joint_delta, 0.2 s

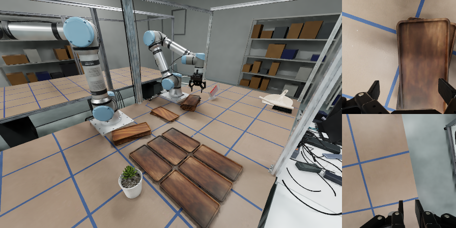R joints -29 -89 88 -89 -89 -18, -126 -871 346, 0 0 -100, -98 19 0, 22. L joints -74 -63 -139 -66 88 87, 304 314 149, 0 0 -100, -94 -35 0, 87. Camera 958 -691 592, -61 62 -50, 72 70 0

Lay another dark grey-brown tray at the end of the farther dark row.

R500500500500500500501 L505472484544500500459
